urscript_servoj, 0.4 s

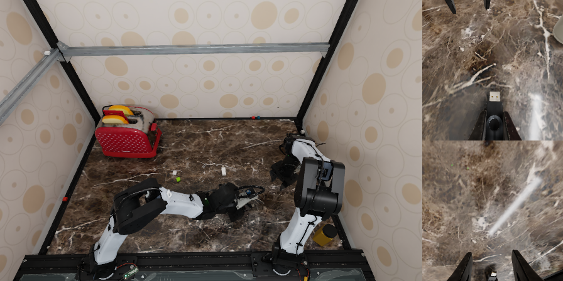R joints -12 103 72 -65 -5 45, 291 -351 59, -8 12 -99, -84 -54 1, 46. L joints -66 125 71 15 5 4, 207 -209 25, 22 -75 -62, -96 -29 0, 17. Camera -147 -57 867, 65 -1 -76, -2 -100 0
servoj([-0.2122, 1.8021, 1.2499, -1.1262, -0.0929, 0.7823]) # right
rq_move(130) # right
servoj([-1.1550, 2.1778, 1.2457, 0.2537, 0.0950, 0.0754]) # left
rq_move(208) # left

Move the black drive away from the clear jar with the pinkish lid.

rq_move(131) # right
servoj([-1.1500, 2.0977, 1.0656, 0.4519, -0.0615, -0.0389]) # left
rq_move(229) # left
